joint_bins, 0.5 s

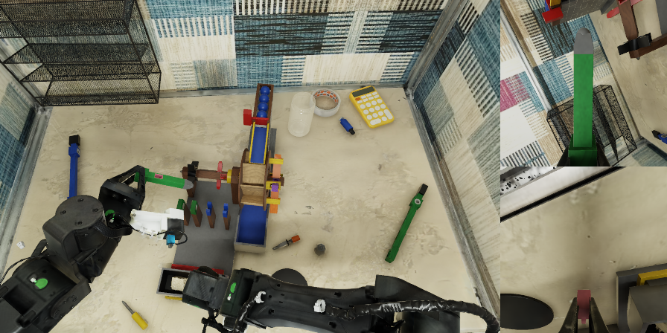R joints 70 98 60 -47 9 -89, 128 -29 33, 16 0 -99, 36 93 6, 11. L joints -36 58 45 -6 -21 105, 324 152 269, 92 -22 -32, -20 42 -88, 20. Camera 19 -46 827, 49 -2 -87, -5 -100 -1

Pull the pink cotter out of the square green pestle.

128 127 127 129 128 129 0 128 128 128 128 128 128 0
